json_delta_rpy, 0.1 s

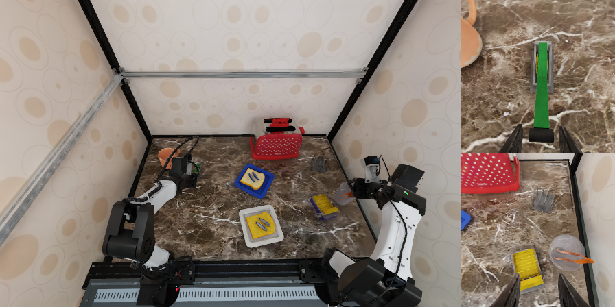R 257 -418 242, 71 -1 -71, -1 -100 0, 38. L 385 255 92, 62 -8 -78, -12 -99 1, 37. Camera -121 66 879, 64 -1 -77, -1 -100 0

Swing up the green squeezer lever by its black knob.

{"right": {"grip": 0.43}, "left": {"position": {"x": -0.1, "y": -0.3, "z": -0.1}}}
